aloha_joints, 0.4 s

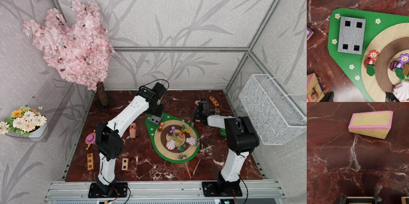R joints 8 110 59 6 13 13, 477 -272 32, 70 -13 -70, -18 -98 0, 31. L joints -37 112 113 -71 -4 -15, 368 48 191, 31 -15 -94, -35 -94 3, 55. Camera -128 68 882, 64 -1 -77, -1 -100 0
[-0.643, 1.959, 1.979, -1.239, -0.071, -0.269, 0.59, 0.146, 1.928, 1.027, 0.096, 0.226, 0.229, 0.33]

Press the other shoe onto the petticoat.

[-0.603, 1.877, 1.871, -1.301, -0.052, -0.284, 0.60, 0.146, 1.928, 1.029, 0.090, 0.226, 0.229, 0.59]
